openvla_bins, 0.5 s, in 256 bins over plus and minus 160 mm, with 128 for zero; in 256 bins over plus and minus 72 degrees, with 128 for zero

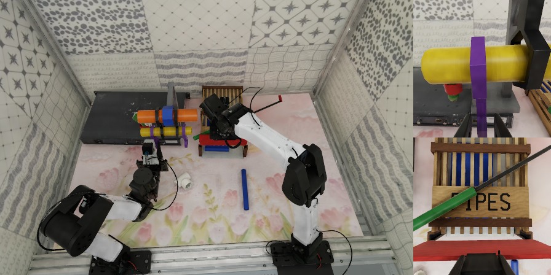R 65 -18 928, 4 10 99, 100 0 -4, 34. L -186 30 905, -1 -82 57, 100 -1 1, 23. Camera 928, -2 -57 -82

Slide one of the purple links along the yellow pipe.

128 128 128 128 128 128 0 128 128 128 128 128 128 67
